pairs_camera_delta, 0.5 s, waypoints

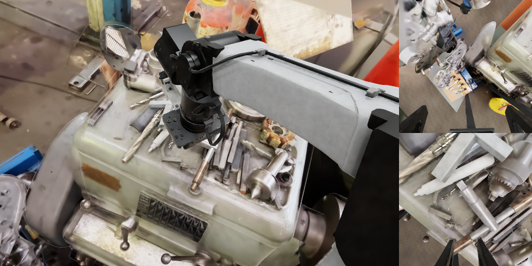R -13 9 562, -9 39 91, 87 -41 27, 30. L -368 22 220, -27 13 95, 95 -15 29, 94. Camera 558, 18 -57 -80

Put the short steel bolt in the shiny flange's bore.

R: position x=-22 y=+31 z=-16 rotation rx=-1.2 ry=+11.3 rz=+12.5 grip=-1 | L: position x=+0 y=+0 z=+0 grip=+1
